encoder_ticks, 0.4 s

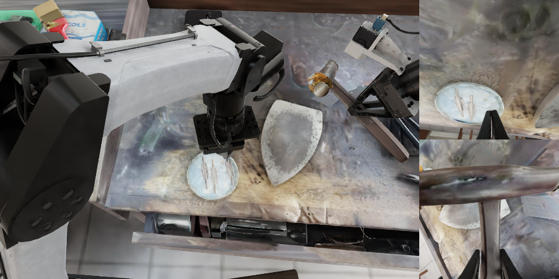R joints -11 109 81 -66 -32 -60, 345 -226 102, 3 53 -85, 75 -58 -33, 24. L joints -39 121 88 -64 7 -55, 271 2 37, -16 -2 -99, 26 -96 -3, 4. Camera 56 -3 570, 41 6 -91, 7 -100 -4
1926,3286,2967,1292,1688,1361,24,1599,3425,3052,1321,2126,1425,4

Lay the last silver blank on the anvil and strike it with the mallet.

1962,3377,3089,1412,1844,1353,0,1612,3398,2966,1405,2117,1487,0
